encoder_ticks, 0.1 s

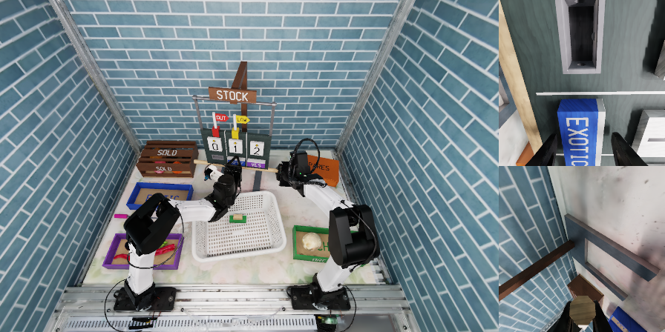R joints 11 96 66 -9 -11 103, 461 -186 163, 71 33 -63, -69 10 -72, 18. L joints -43 116 65 50 -35 -90, 465 -4 214, 99 -15 -1, 1 -1 100, 53. Camera -126 -51 893, 64 -1 -76, -1 -100 1
2169,3143,2794,1947,1927,3221,18,1558,3365,2792,2616,1649,1023,53

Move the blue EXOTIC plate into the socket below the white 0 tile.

2169,3143,2794,1947,1927,3221,0,1558,3365,2793,2614,1649,1021,53
